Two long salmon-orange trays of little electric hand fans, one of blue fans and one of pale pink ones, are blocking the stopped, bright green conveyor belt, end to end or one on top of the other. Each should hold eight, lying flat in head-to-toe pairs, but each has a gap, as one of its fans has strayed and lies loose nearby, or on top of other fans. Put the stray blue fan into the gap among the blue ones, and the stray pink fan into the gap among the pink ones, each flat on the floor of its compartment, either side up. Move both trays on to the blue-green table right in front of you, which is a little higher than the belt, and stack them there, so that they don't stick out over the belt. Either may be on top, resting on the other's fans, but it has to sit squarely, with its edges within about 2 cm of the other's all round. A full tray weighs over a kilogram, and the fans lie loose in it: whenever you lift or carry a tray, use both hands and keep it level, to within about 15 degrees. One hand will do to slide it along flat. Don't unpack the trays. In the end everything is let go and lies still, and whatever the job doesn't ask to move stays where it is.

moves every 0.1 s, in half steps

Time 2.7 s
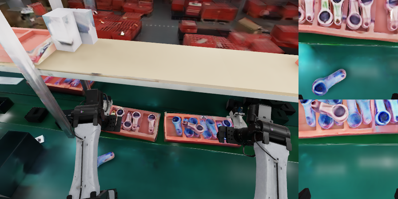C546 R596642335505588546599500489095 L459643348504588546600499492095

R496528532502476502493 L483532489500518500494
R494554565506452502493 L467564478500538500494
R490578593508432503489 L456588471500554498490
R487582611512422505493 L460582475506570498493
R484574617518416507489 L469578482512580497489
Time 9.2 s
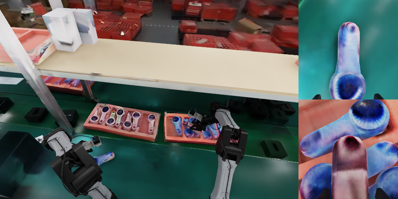C546 R580703390444580520541505591052 L433693331543588518546496411057

R496510494
R498504498
hold
hold
hold
R502502500500500500460
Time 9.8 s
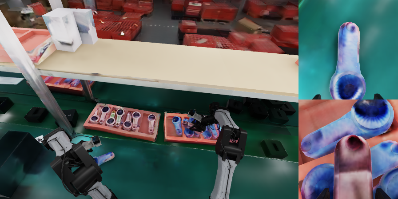C546 R579704390444580520541506591048 L433693331543588518546496411057

R502500500500500500460
R500502496498500500460
R504510496498500496468
R504510496498500496468
R506510496498500496468
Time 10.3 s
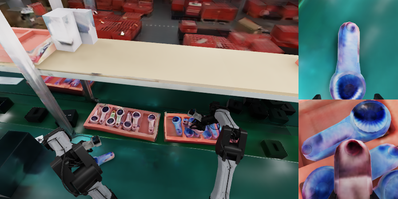C546 R579703390443579520541506591032 L433693331543588518546496411057

R500470496
R496430496498504498490
R454426503498522498490
R409430516502542500490
R371438522506556502490
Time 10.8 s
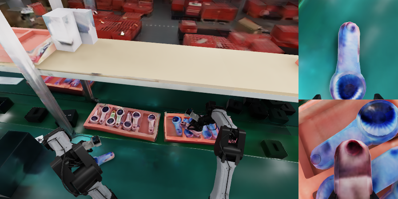C546 R572703387448583519550512586032 L433693331543588518546496411057

R359430543516566501490
R362430559520572503490
R378432572522580503490
R389430577524584502490
R389426577526586504490
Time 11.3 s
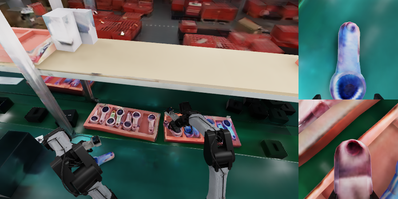C546 R541704389463587533577509563032 L433693331543588518546496411057

R387420574526584506490
R384422572526584506490
R383426576526586506490
R385442574524586506490
R392460557516584507490
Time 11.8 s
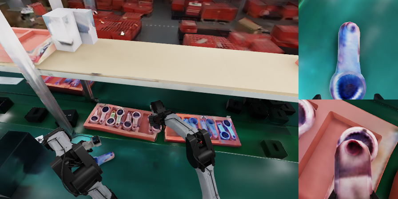C546 R513700397483584551596503526032 L433693331543588518546496411057

R401468547512584505490
R444490534510566503490
R483510521510550503490
R520508505506532500490
R527484520510524501490
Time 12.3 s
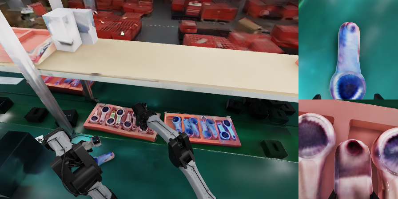C546 R498706399498584554600503499032 L433693331543588518546496411057

R522470525512516503490
R520470525512514501490
R516470525512510503490
R514470525512508503490
R509470521510506503490
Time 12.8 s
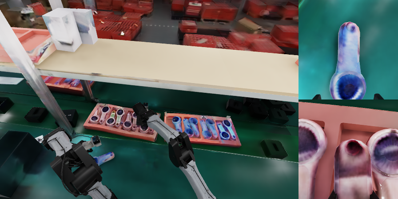C546 R501705400501583555600502494032 L433693331543588518546496411057

R503472518510504503490
R499474514508502503490
R499474512508502503490
R497476510506500504490
R496480506
